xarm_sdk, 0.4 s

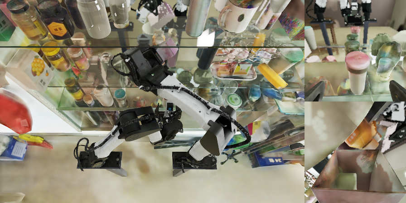R 365 -59 442, 89 -39 -24, 44 58 69, 61. L 285 -109 130, 99 -2 -13, -2 -100 -1, 94. Camera -129 -29 951, 47 1 -88, 1 -100 0
right.set_servo_cartesian([365.2, -59.2, 441.9, 109.4, 43.3, 79.9])
right.set_gripper_position(548)
left.set_servo_cartesian([285.1, -108.6, 130.4, -175.9, -82.5, -5.2])
left.set_gripper_position(850)

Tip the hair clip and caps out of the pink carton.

right.set_servo_cartesian([360.4, -56.1, 446.8, 110.6, 45.6, 81.3])
right.set_gripper_position(536)
left.set_servo_cartesian([284.8, -109.7, 132.4, -173.6, -83.1, -6.4])
